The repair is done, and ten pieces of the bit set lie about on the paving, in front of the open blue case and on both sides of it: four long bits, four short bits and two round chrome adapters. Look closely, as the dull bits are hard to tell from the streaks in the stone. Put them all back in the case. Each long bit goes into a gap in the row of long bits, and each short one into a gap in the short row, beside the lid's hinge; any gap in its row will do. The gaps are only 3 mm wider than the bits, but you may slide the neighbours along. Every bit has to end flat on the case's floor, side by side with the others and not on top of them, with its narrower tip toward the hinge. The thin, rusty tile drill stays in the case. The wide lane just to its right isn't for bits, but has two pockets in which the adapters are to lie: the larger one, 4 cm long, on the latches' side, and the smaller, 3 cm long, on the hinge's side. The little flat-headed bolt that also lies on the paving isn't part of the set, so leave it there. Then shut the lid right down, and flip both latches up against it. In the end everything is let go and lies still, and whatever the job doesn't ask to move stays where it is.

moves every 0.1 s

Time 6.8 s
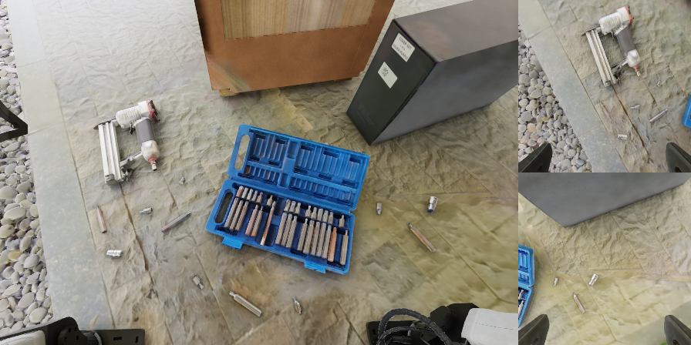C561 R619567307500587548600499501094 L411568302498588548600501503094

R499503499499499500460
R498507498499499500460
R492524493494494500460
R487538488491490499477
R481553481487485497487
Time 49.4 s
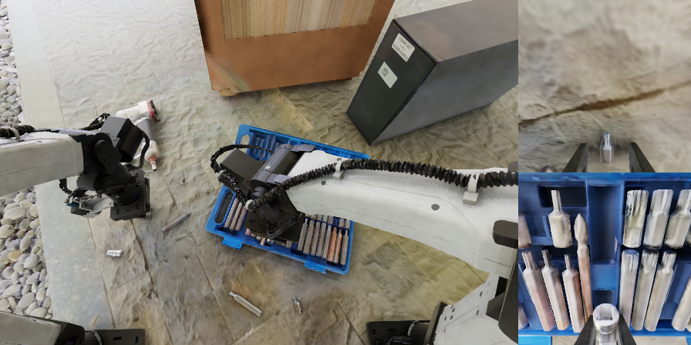C561 R510636285500600499596499471016 L435643301501600499475501597034

R500497499
R500497499
R500497500
R500497499
R500497499
R500498500
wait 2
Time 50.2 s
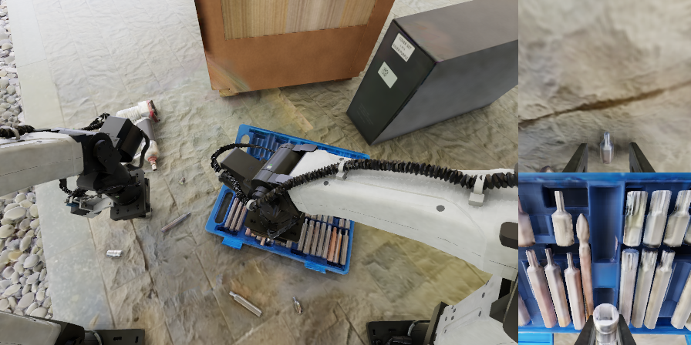C561 R510635285500600499596500471016 L435643301501600499475501597034

hold
R501500499499500499514 L500500499499500500466
R501500499499500499506 L500500499499500500466
L500500499500500500485
L500500499500500500491
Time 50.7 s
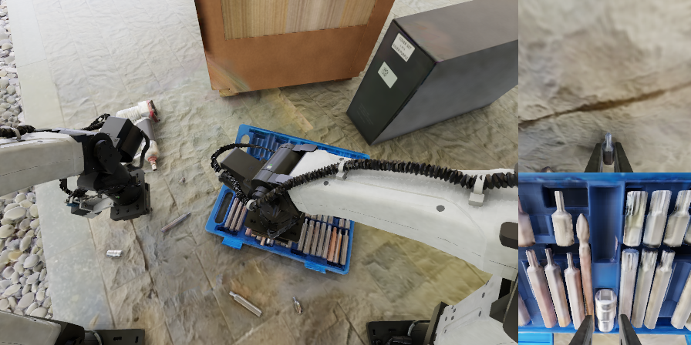C561 R510635285500600499596500471022 L435643301501600499475501597010

R500499499 L500498499500500500491
R501497499 L500496499500500500491
R500489499500499499500 L502487499500503500491
R498480499500498500500 L504478499500505501491
R493474489500483501500 L520466500500522501491
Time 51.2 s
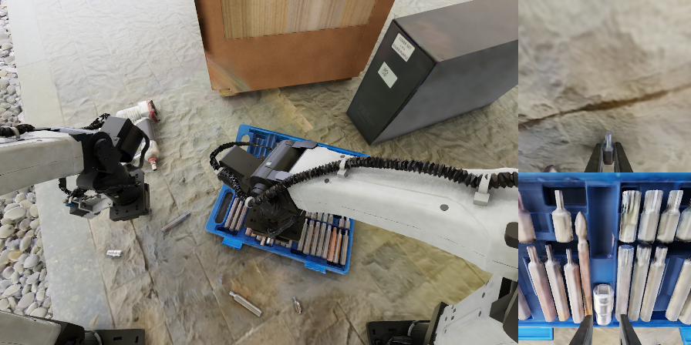C561 R510632285501600499596499472022 L435642301500600497476503597010

R490472479500468501500 L535456503501539502491
R486478464500453500500 L551454503502555503491
R483484455499444500500 L557458499502563504491
R481493451499439499507 L557467496502566505491
R481498451499438500507 L556475496502567506491
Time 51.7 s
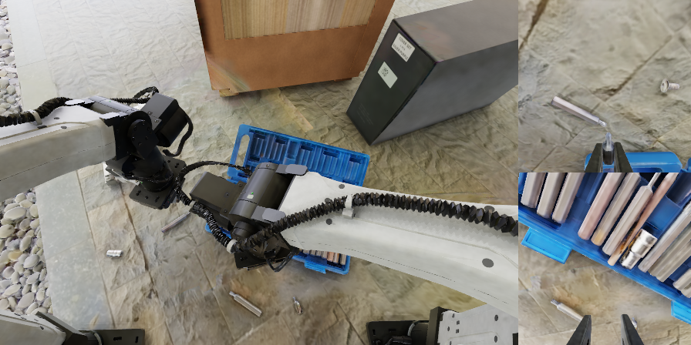C561 R505626272501600499597499523025 L455629303500600501533499594010

R479508450500439501500 L557485497502567507491
R479518450500441501500 L560491498503568507491
R483528460500454501500 L563494499505568506491
R485537472500465501500 L565494501506568505491
R488534487500480501500 L567497502507566504491
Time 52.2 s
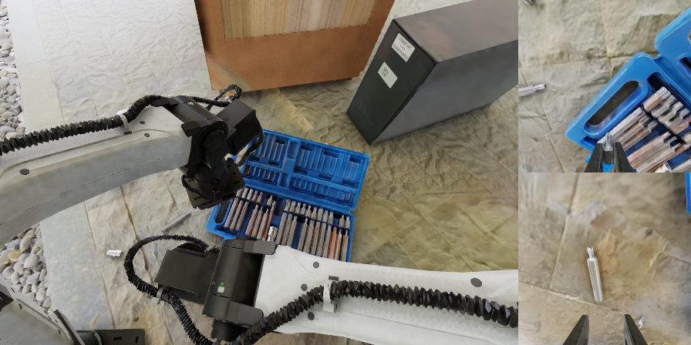C561 R499631253502600499559500581028 L484627301500600505594499533010

R490530495500489501500 L569500502507565503491
R492522498500494501500 L558505503507555503491
R493518498500497501500 L548508505506545502491
R495516498 L529506508505530501491
R496516498 L519503511506519500491
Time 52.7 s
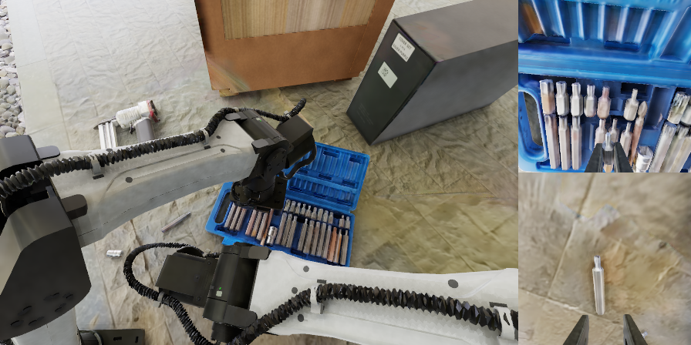C561 R498633253500600499554500584028 L502632300501600505598500478010

R497516498 L512498510506511499491
R497515498 L512494510506507498491
R498514497 L512494509506506498491
R498509498 L512494510506505498491
R498503499 L511494509506504498491
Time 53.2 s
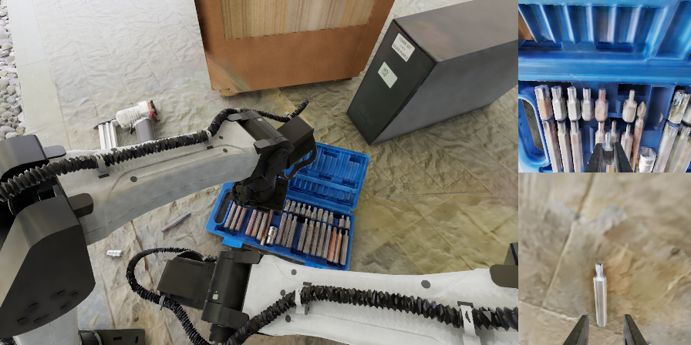C561 R497637253501600499554500584028 L503632301501600506596501473010

L511494509506504498491
L509495508505503498491
L506497506504502499491
L505499503
L504500501
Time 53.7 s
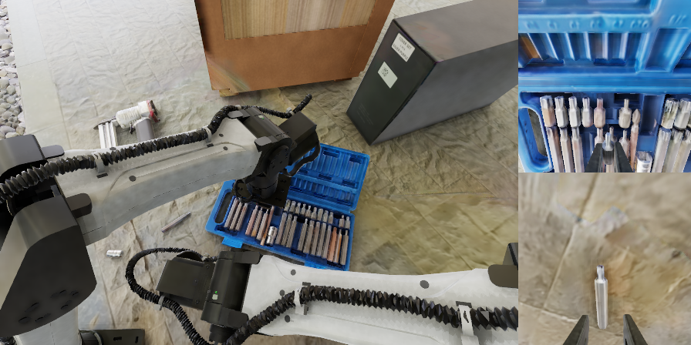C561 R497637253501600499554500584028 L504631303502600510596501471010

L503500500
hold
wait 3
R501503499499499499500 L500502501
R501506497 L501504503
R501510496 L501507505
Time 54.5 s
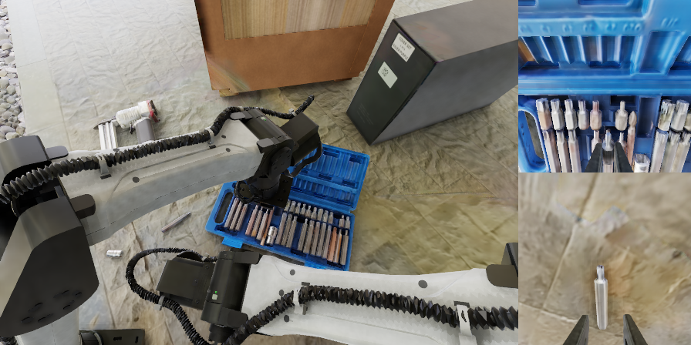C561 R497638253501600499553500585028 L505632303502599510596501471010

R501513496 L501509507
R500514496 L501509506
R500513497 L501507505
R498510498500499501500 L501505504
R498508498 L500503504
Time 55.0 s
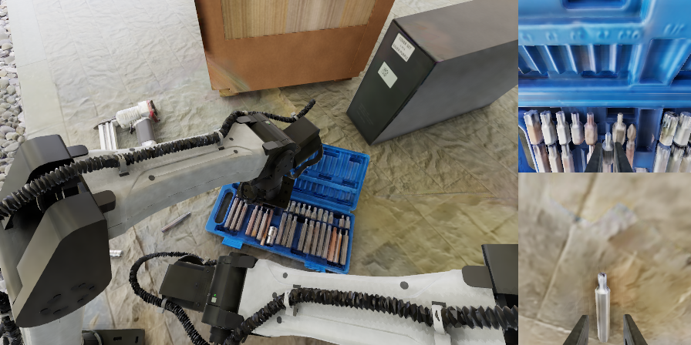C561 R497641252502600499553500585028 L506635304502599510595501470010

R498507498 L500502503
R499506498 L499501503
R500505499 L499501502
R501505499 L498501502
R501504499 L498501502
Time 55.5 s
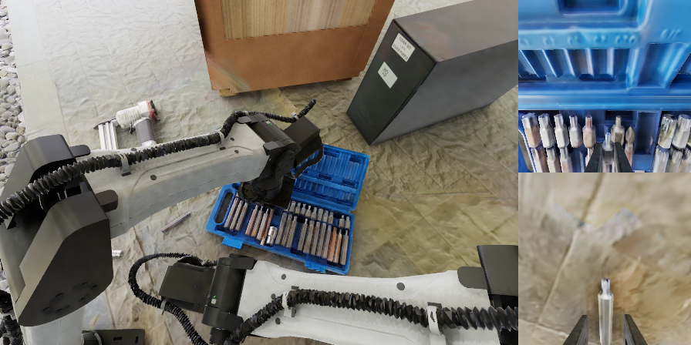C561 R496642252501600499552500585028 L507635305502599511595501470010

R501504499 L498501501
R501502499 L498501501
L498501501
L498501501
L498500501
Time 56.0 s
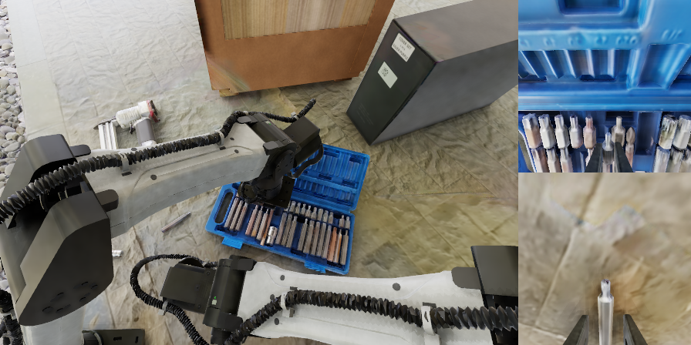C561 R497643252501600499552500585028 L506635305502599511595501470010

hold
hold
hold
hold
R500500499500500500471 L500500499499500499514
R500500500500500500471 L500500499499500499506
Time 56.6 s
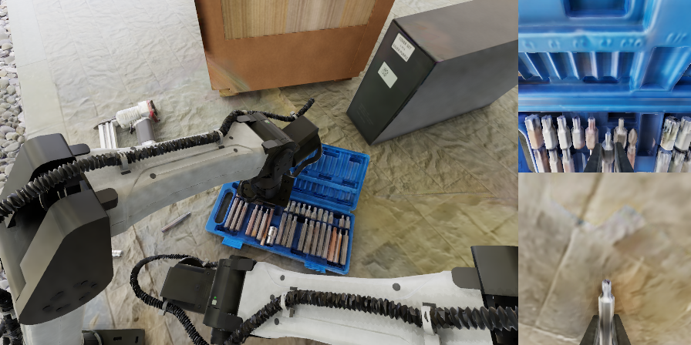C561 R497643252501600499552500585011 L506635305502599511596501470015

R500500500500500500489
R500500500500500500490
R500500500500500500490 L501499498
L500498498
L499489498
L498481499500501500500
L478474494498510500500
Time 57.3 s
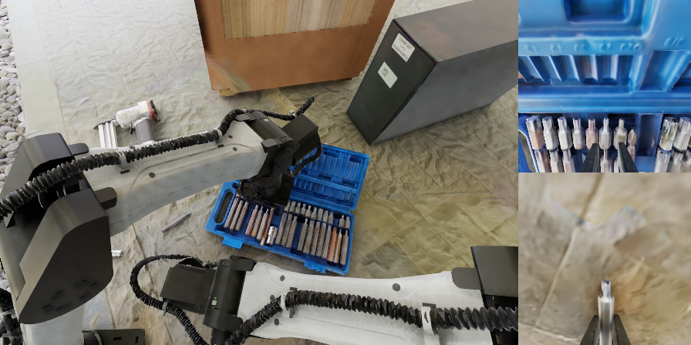C561 R497643252501600499552500585011 L506634306503599511595500469016

L458468490497519501500
R500498500 L433470482495526502500
R500497500 L421470477495531502500
R501488501500502500490 L419480474495534502514
R501479501 L421490472495536503514
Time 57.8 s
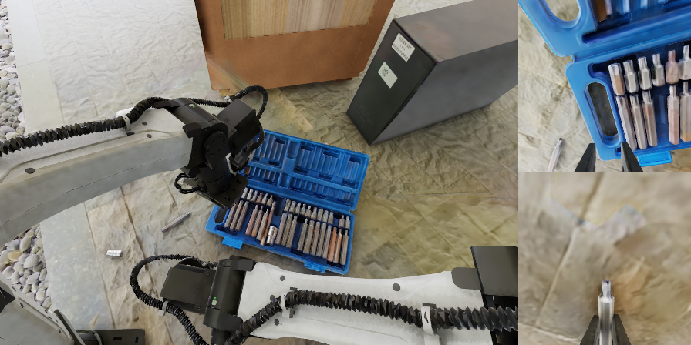C561 R497643252501600499552500585011 L480628302503600504583500445025

R509465511500517500490 L425505472495535503509
R517450520500531500490 L429514474496534503500
R525445532501547502490 L448519481498528501500
R532445541501557503490 L466521489501522499500
R538458543501562502490 L486513497503516497500
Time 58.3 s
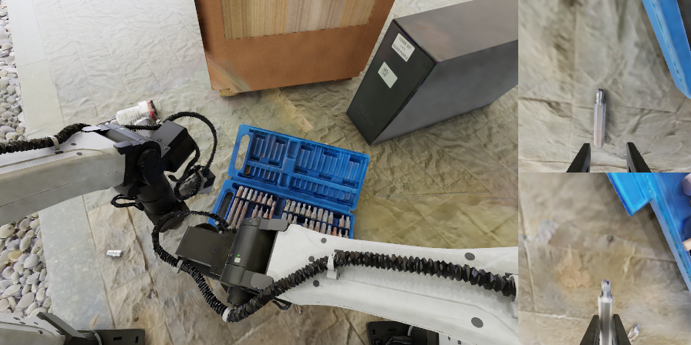C561 R503631262500600499582500558011 L455637293497600495563497423030

R543471542500564500490 L496506500504510497500
R546485540499564499490 L502498503504506497500
R549494538499563498490 L502496501504503497500
R542501531499552499490 L501495498502502498500
R532504526500540500490 L500495497
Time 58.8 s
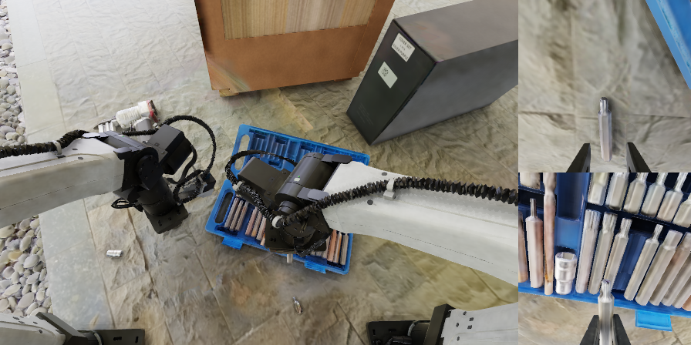C561 R520631278503600497599497488011 L454639294499600498558499419030

R517502516502525502490 L500494497
R504498512503515504490 L500494497
R498494508503508504490 L500494496
R498492506503506504490 L500496497
R499492504502505503490 L500498497
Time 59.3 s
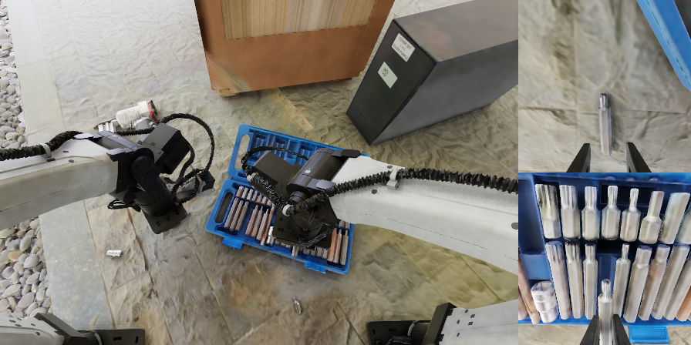C561 R523633281503600497597497476011 L455637294500600500557500418030

R499492504502505503490 L500500497
R500492503502505503490 L499501497
R500492503502505503490 L499501497
R500492503502504502490 L499501497
R500492502502502502490 L499500498
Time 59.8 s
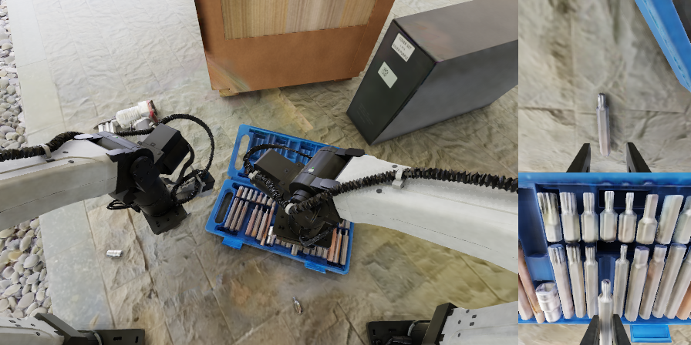C561 R523632282501600498596498472011 L455638294501600499557499418030

R500495501
R500497501
hold
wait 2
R502502502 L498503499499499501500
R503504505499500499490 L497507499499497501500
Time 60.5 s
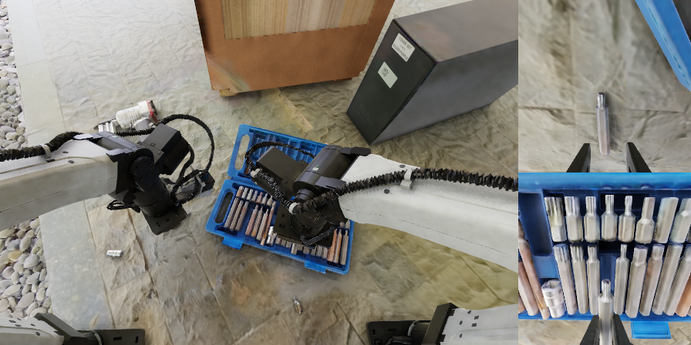C561 R523631282500600499596500471011 L454638293500600499557499418030

R504507507 L497510500499497501500
R503509508 L496514501499496501500
R502511506 L498514504500496501500
R500513505 L500516506501496500500
R499514503499497499490 L502515508502497500500
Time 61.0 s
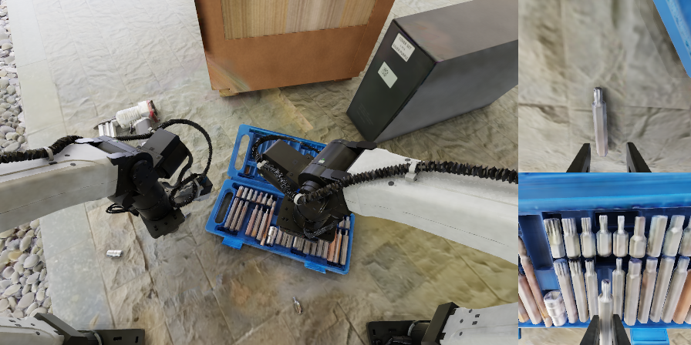C561 R524631285499600500595501468011 L453640292500600497558498419030

R499515502499497499490 L503514509502497500500
R500514500498497498490 L503512509502497500500
R500513500498497498490 L503510509502497500500
R500512500498497498490 L502510508502497500500
R501512500498497498490 L502509507
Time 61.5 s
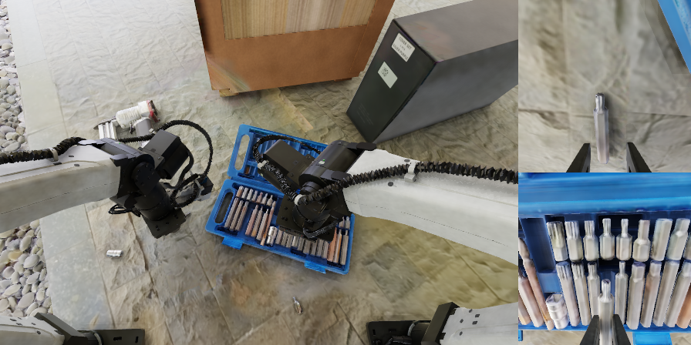C561 R524632285498600501595502468011 L453641292500600498559498419030

R501512499498497497490 L501509507
R501511499498497498490 L501508505
R500506499 L500505504
R500502500 L500502503
L499500502
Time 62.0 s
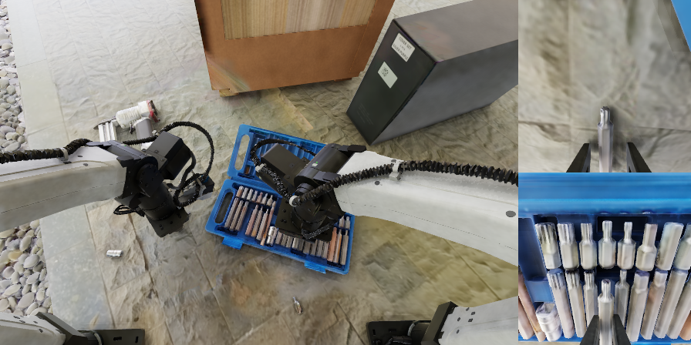C561 R524635285500600499596500471011 L454643294500600499561499421030

hold
hold
hold
R500500499500501500514 L499500500500500501470
R500500499500501500505 L499500500500501500470
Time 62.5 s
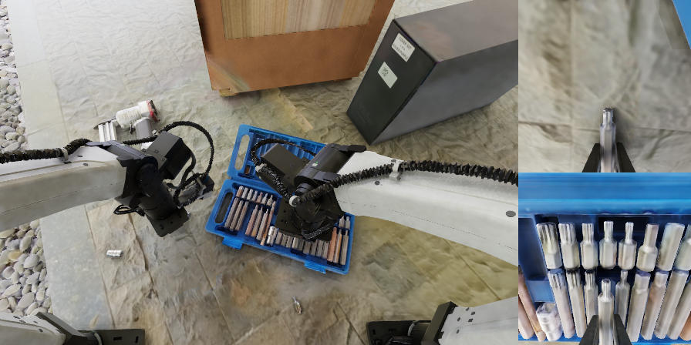C561 R524635285500600499596500471015 L454643294500600499561499421011

L500500500500501500488
L500500499500501500491
R500499499 L500498499500500500490
R500497500 L500497499500501500490
R500489499 L501487499499500500490
R500480499500500500500 L503478499
R499472482502488499500 L520460498500490500490
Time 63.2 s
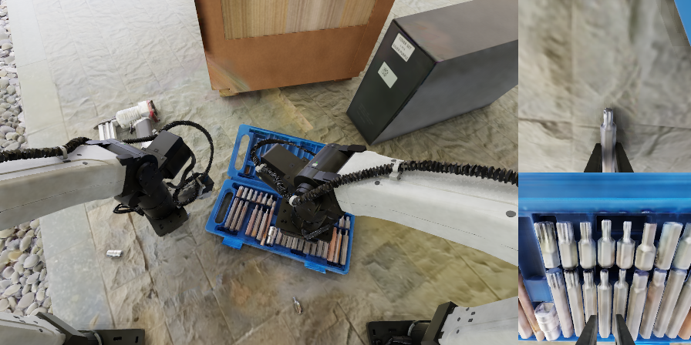C561 R524634285500600499596499471015 L454642294500600498562499422010

R498464466505476499500 L537445498501482500490
R497467445508464500500 L559445495501472500490
R502475434510457499500 L571454488499466500490
R508497431509458497518 L573476481496461502490
R509512436510461497517 L571497478494458503490
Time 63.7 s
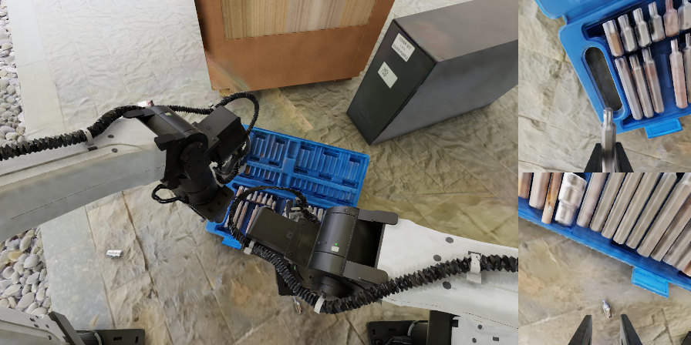C561 R522628260498600505598501518027 L481627295503600503582500443011

R506522456509472499510 L555510481494464504490
R498524475508481503500 L542514487496470503490
R491514495507491506500 L523508494498479501490
R488506504507495507500 L512502499499486500490
R488499506506497506500 L508496500500493499490
